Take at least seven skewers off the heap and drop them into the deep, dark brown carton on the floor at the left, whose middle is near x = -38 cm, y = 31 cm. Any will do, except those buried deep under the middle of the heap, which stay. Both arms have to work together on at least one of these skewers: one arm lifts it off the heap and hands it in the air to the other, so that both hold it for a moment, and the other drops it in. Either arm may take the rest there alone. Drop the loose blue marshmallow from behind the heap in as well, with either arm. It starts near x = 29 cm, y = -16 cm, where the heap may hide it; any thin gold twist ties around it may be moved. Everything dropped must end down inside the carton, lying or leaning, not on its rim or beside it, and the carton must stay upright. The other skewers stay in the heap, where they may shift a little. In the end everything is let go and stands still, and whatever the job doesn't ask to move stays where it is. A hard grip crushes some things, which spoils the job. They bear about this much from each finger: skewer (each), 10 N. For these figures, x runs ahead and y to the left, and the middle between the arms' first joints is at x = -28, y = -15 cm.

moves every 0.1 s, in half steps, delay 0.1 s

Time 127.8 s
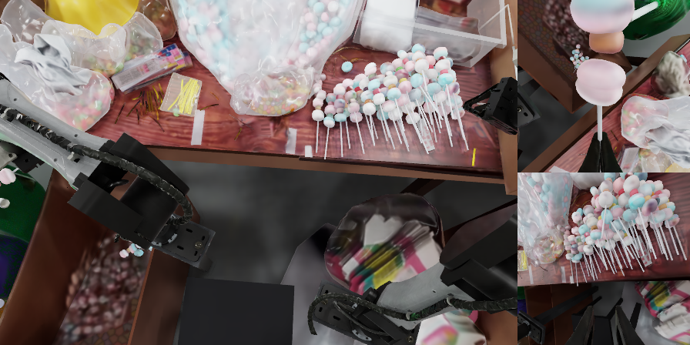C569 R598643338473582551588542478022 L398658318469595504431475568002

L496504482494492500500
L494504494494496500500
L494504494
L492504496
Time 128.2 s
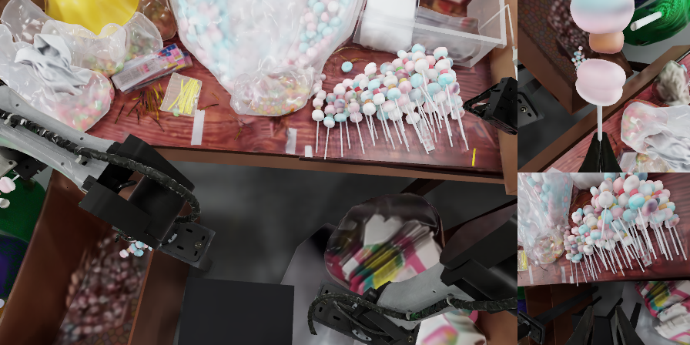C569 R598643338473582551588542478022 L398658316469595503428475565002

L494504495
L494504495
L495504497
L496502501
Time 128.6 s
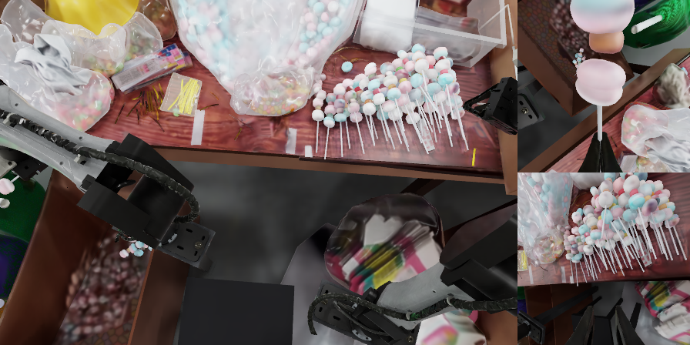C569 R598643338473582551588542478022 L398658315469595501428476564002

hold
hold
hold
hold
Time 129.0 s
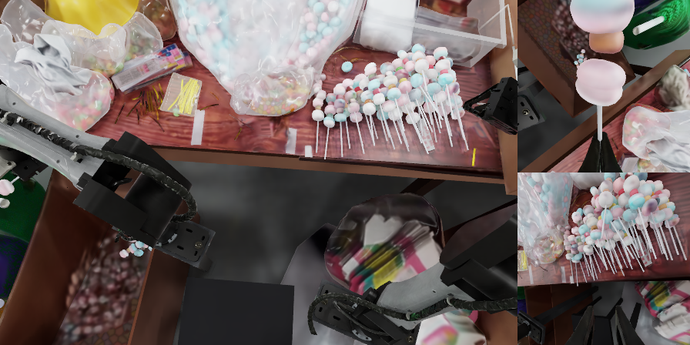C569 R598643338473582551588542478022 L398658315469595500427477565002

L498498501503500501534
L498498501502500499534
L499498503502502499518
hold
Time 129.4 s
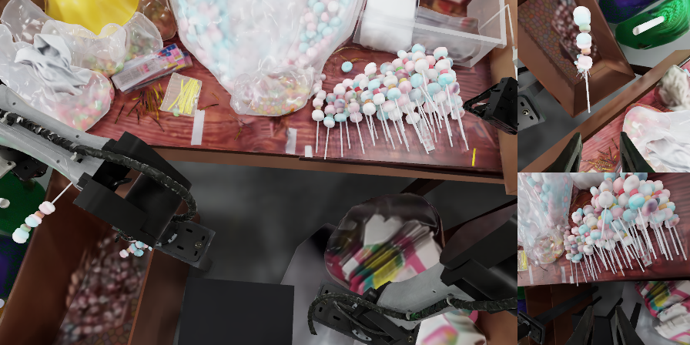C569 R598643338473582551588542478022 L398658315469595500427477565035

hold
hold
hold
hold
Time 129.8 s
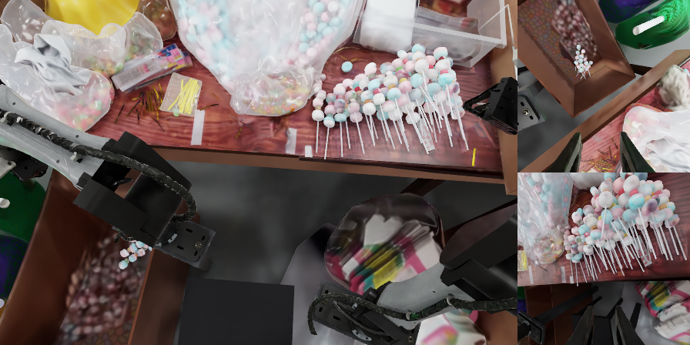C569 R598643338473582551588542478022 L398658315469595500427477565036

hold
hold
hold
hold
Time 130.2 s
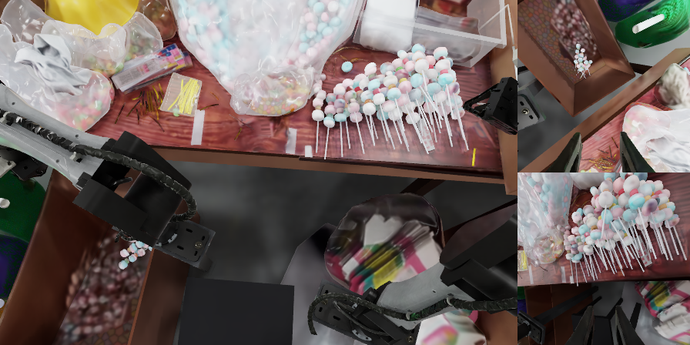C569 R598643338473582551588542478022 L398658315470595501428477565036

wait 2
L499500503501502502500
L498500513499510503500
L495498531499522503500
L492498555497536503500
L491498578497552505500
